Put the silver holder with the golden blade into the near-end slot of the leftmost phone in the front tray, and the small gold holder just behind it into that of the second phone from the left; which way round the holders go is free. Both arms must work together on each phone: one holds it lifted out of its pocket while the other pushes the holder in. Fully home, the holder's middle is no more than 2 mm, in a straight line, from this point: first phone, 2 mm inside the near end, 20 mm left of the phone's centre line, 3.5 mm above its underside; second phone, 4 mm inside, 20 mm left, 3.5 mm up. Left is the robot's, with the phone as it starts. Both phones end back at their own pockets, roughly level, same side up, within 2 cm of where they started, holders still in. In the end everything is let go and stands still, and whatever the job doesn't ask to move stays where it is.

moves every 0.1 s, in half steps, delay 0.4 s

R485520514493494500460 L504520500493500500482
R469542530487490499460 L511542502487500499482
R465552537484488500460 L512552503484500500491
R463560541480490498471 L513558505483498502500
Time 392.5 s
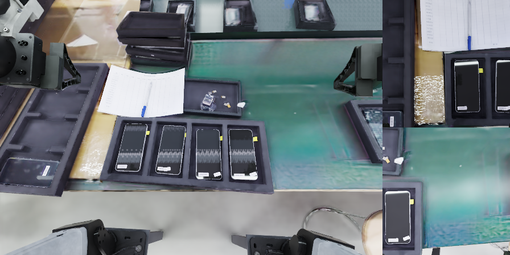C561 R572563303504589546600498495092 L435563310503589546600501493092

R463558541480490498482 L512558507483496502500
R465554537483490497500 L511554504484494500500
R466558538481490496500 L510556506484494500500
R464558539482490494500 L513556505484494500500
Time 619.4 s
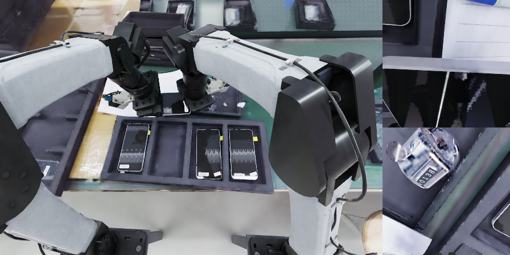C561 R499619333498598517540517410007 L472616335527594522487481597077

R488502493498526508494
R486500492496512507494
R484502488496504507494
R482502487496500507494
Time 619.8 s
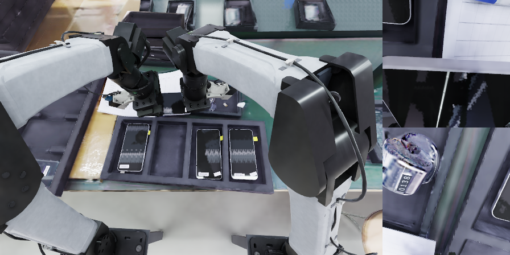C561 R499619332498599516515516402007 L472616335527594522487481597077

R483502486494500506494
R481502482493498508494
R479502481492498509494
R477502480492496509494
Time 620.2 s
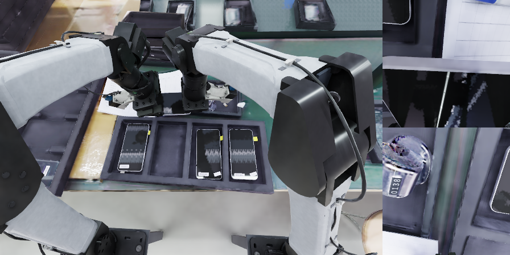C561 R498619332498599515510516402007 L472616335527594522487481597077

R474502478491496511494
R471502478490496513494
R467500476490496513494
R466500475489496515494
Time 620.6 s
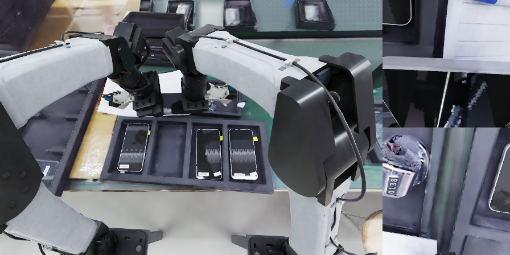C561 R498619331497599515509515402007 L472616335527594522488481597077

R464498474490494517494
R459498474490494517494
R459498471487494518494
R456498468486492520494
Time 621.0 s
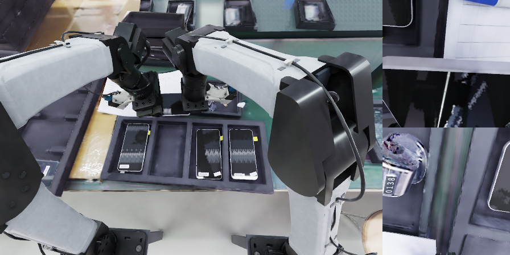C561 R498620331497599514509514401007 L472616335527594522488481597077

R452498467488492521494
R450496466487492522494
R500500500500500500494
hold
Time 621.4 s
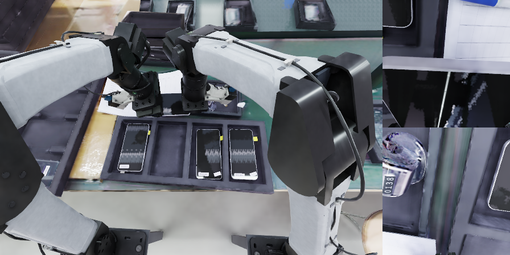C561 R498620331496599514509514401007 L472616335526594522488481597077

hold
R497500498
R493500496498498503494
R489500496
R485500494496498507494
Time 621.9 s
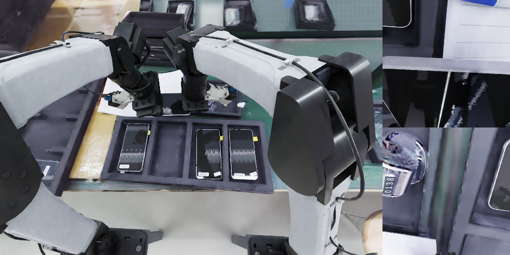C561 R498620331496599514508514401007 L472616335527594522488480597077

R482500492497498510494
R478500490496496511494
R475500488495496513494
R472500488495496513494
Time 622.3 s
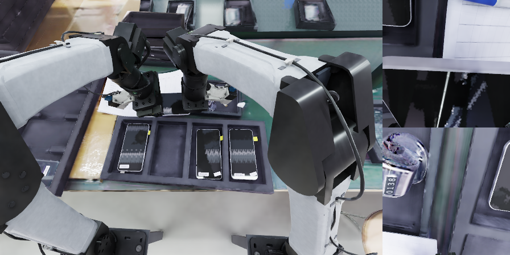C561 R498620332496599514508514401007 L472616335527594522487480597077

R469500486494496515494
R465500484493494517494
R463500483492494518494
R460498481492494518494
R456498479491494520494
R456498477491492520494
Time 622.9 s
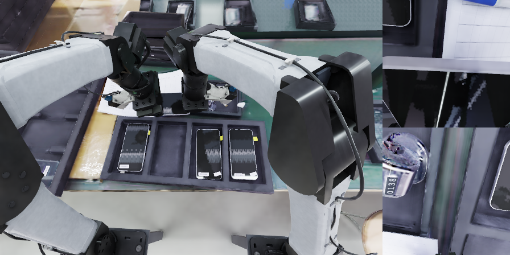C561 R498620332495599514508514401007 L472616335527594522487480597077

R452498475490492522494
R451498474490492522494
R447498472489492524494
R500500500500500500494
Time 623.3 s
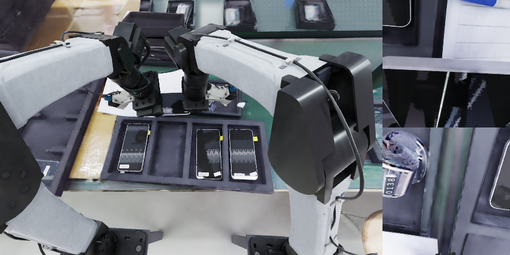C561 R498620332494599513508513401007 L472616335527594522487480597077

hold
hold
hold
R495498497499500502494
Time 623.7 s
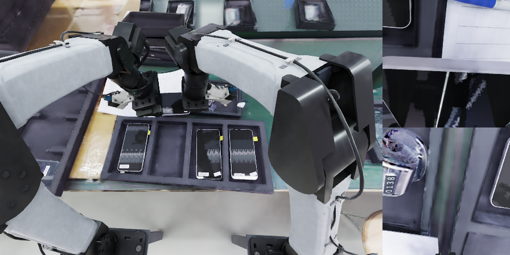C561 R498620332493599513507513401007 L471616335526594523487480597077

R490498497500498504494
R487496495499498506494
R485496494498498508494
R482496492497498510494
R478496490496496511494
R475494488495496513494
R473494487494496515494
R470494485493496517494
R466494483493494517494
R464494482492494518494
R461494480492494518494
R457494478491494520494
R456494477490492522494
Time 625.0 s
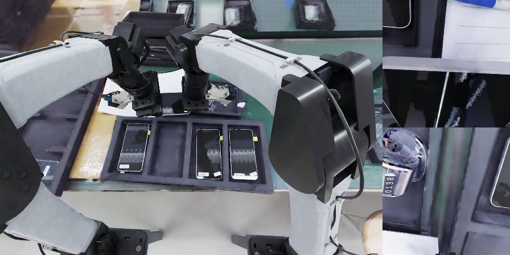C561 R498620332492599512507513401007 L471616335527594523487480597077

R452492475490492522494
R500500500500500500494
hold
hold
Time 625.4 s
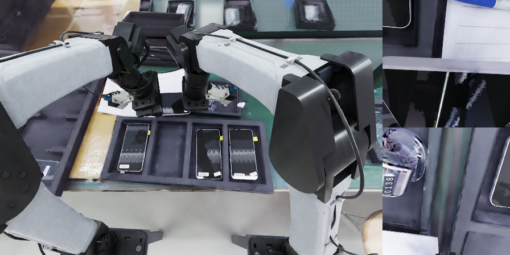C561 R498620332492599512507512401007 L471616335527594523487480597077

hold
R496500500
R496500500
R496500500499500502522
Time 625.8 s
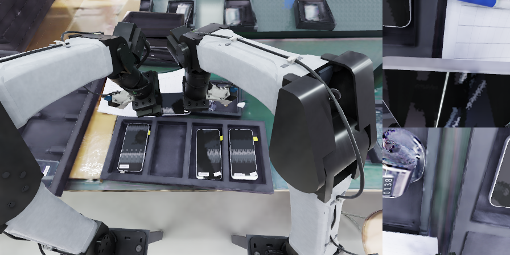C561 R498620332492599511507512401007 L472616335527594522487480597077

R496500500499500502522
R495500501501500503516
R494498503
R494498503
R494498503
R510498510501504503500
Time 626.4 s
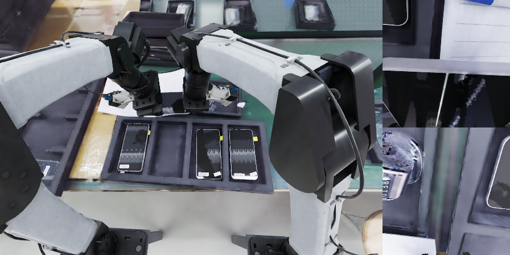C561 R498620331492599511507511401028 L472616335527593523487480597076

R524498518501508503500
R525498517501508503500
R530500515500508500500
R536500514498510499500 L496500502
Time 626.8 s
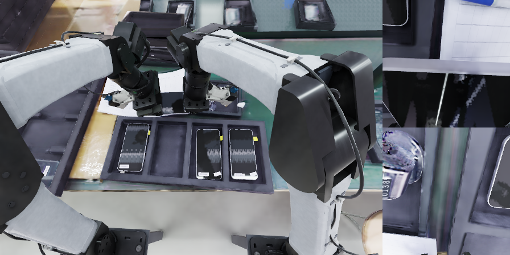C561 R498620332492599511506512401028 L472616335527594523487480597076

R540500514498510496500 L494500503
R541500512498510496500 L491502504
R540506511497508494500 L491502504
R538512510498508492500 L491502504
